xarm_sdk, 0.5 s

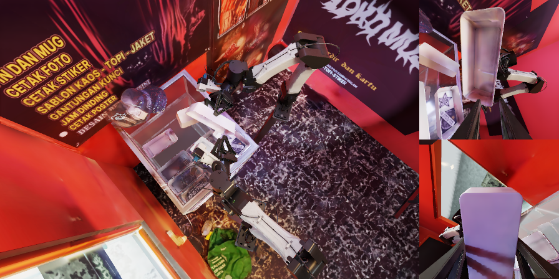R 301 -14 260, 19 98 4, 56 -7 -82, 77. L 227 69 262, 29 -95 -12, -45 -24 86, 31. Camera 196 300 1022, 9 -27 -96, -94 -33 0
right.set_servo_cartesian([301.0, -14.0, 260.1, -87.0, -34.4, -12.6])
right.set_gripper_position(709)
left.set_servo_cartesian([227.5, 68.7, 261.5, 97.8, -30.0, 13.1])
left.set_gripper_position(284)

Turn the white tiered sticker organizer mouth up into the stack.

right.set_servo_cartesian([287.4, -10.9, 255.2, -84.2, -29.0, -13.2])
right.set_gripper_position(593)
left.set_servo_cartesian([226.0, 60.7, 270.8, 96.4, -30.9, 13.3])
left.set_gripper_position(295)
